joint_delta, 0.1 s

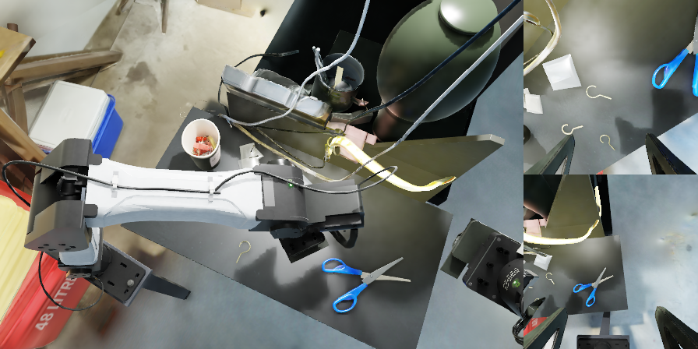R joints -13 76 97 -84 -7 -11, 271 -301 318, 46 1 -89, 0 -100 -1, 92. L joints -56 108 89 -61 -8 -20, 238 -56 122, 21 -6 -98, -58 -81 -7, 72. Camera 65 -83 807, 31 18 -93, 50 -87 0

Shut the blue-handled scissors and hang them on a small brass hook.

L471582589504521510499
